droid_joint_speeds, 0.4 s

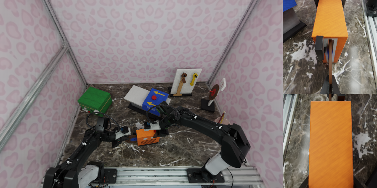R joints 42 92 69 -48 -24 -54, 212 -16 123, -8 50 -87, 99 17 1, 50. L joints -8 61 29 -34 50 61, 184 146 103, 13 -80 -58, -99 -16 0, 4. Camera -111 64 887, 64 -1 -77, -1 -100 0

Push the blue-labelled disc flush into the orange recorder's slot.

[0.00, 0.00, 0.00, 0.00, 0.00, 0.00, 0.91, -0.12, 0.01, -0.01, 0.15, -0.06, -0.17, 1.00]
